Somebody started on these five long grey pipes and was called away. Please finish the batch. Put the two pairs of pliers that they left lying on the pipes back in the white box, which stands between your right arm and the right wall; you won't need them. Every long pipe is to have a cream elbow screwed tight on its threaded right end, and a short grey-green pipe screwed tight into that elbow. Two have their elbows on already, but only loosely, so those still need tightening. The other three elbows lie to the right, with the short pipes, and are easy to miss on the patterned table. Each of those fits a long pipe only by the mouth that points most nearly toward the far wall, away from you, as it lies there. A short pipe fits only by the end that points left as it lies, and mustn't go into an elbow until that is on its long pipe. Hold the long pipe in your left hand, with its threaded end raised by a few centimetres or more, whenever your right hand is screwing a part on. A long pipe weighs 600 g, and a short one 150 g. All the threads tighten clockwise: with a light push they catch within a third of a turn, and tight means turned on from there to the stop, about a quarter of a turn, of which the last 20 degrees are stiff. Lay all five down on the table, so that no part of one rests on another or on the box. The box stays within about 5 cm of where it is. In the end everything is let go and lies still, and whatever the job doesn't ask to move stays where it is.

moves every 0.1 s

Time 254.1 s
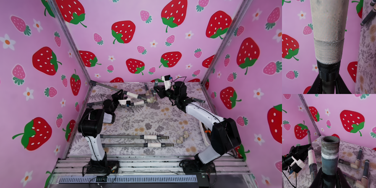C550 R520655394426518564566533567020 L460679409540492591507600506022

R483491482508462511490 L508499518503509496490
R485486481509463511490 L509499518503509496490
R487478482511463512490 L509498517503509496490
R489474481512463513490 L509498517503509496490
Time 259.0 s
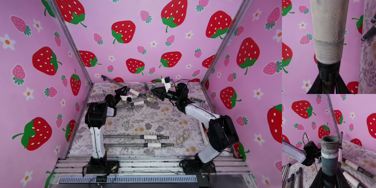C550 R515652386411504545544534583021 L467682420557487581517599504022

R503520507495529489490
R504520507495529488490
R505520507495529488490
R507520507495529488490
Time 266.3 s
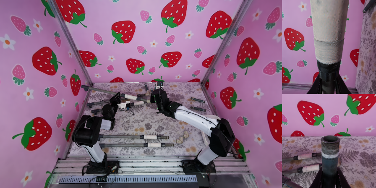C550 R522662390487538592599512510021 L455675398525492597500600509022

R477467499510463518490 L506497520503508497490
R477466496511462518490 L506498520502508497490
R477466494511462518490 L506498520502508497490
R477465491512461517490 L506498520503508497490
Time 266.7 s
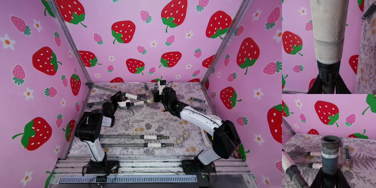C550 R521663392460534585591523534021 L457677403532492594503600508022

R477463489512461517490 L506498520502507497490
R478462487513461517490 L506499520502507497490
R479463485513460517490 L506499520502507497490
R480468484513460516490 L505499520502507497490
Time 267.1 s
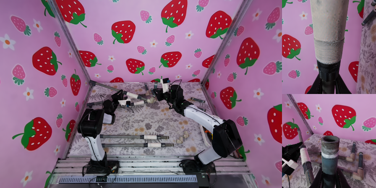C550 R520659393436524573576532557021 L459678407539491591507600507022

R480475484512460515490 L505501520502507497490
R481480482511460514490 L505501519501507497490
R483478481511460514490 L506501519501507497490
R486474480512460514490 L507500519501507497490
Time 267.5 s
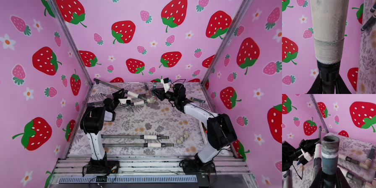C550 R518662393416515553554538575020 L462679412546490588510599506022

R488468480513460515490 L507501519501507497490
R489464479514461515490 L507503519501507497490
R492465478514461515490 L506504519500506497490
R494469476513461514490 L506504518500506497490
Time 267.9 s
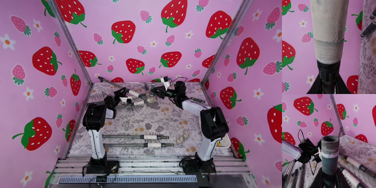C550 R515660393405503531530540587020 L465681415553489584513599505022

R497473477512463512490 L505503517500505497490
R500476477511470509490 L503502515501504498490
R502475478510478505490 L500501512
R504473480510484502490 L498500509
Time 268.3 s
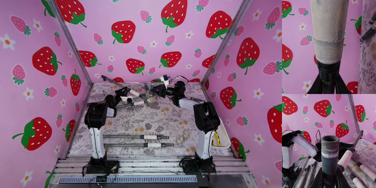C550 R513658392401490508503539592020 L467682418558488581516599503022

R505473485509489501490 L496499508
R505477490507491500490 L495498508
R506482492505493499490 L494499509
R505486493504494499490 L494498509501497499490
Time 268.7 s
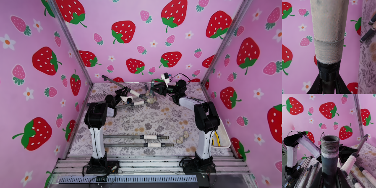C550 R514652390401488503498535594020 L468682418559488580516599504022

R505489493504494499490 L495499508
R504491492503494499490 L496500505
R504491492504494499490 L497500503
R504492492504495498490 L498501502
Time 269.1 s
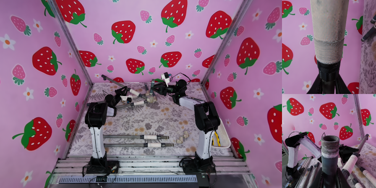C550 R514651390401488502498535594020 L467681419558487581516599504022

R504492493505495498490 L498500502
R504493493504495499490
R503494494503496499490
R501496495502498499490
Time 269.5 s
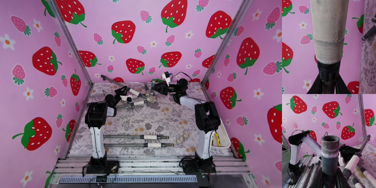C550 R515650389401489498494532594020 L466681420557487581516599504022

R500498497
R500498499
R500497499
R500496499
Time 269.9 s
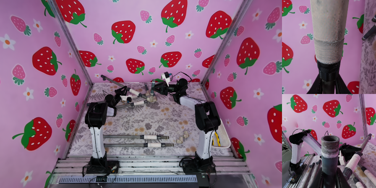C550 R515651389401490497494533594020 L466681420557487581516599505022

R500496499
R500496499
R500497499
hold
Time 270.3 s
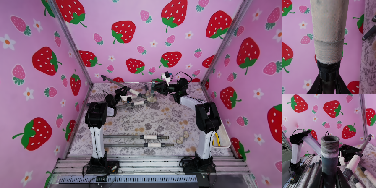C550 R515649388401490497494532595020 L466681420557487581516599505022

hold
hold
hold
R502505499500501501490
R504508496
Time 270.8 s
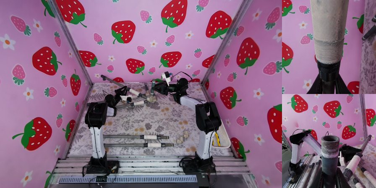C550 R515649388401490497494531595020 L466681420557487581516599505022

R503513494
R502516494
R500516495
R500517495
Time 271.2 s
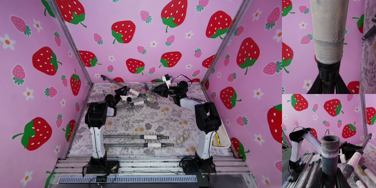C550 R515653386401489497494531595020 L466681420557487581516599505022

R499513497
R500512498
R500509499498503499490
R500509500498507497490
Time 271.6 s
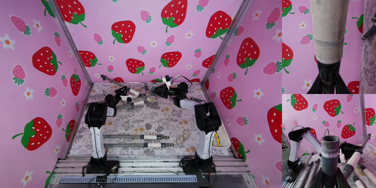C550 R515654386401489499496530595020 L467681420557487581516599505022

R500509501497512496490
R500508502496516494490
R500510503495520493490
R500512504494523492490
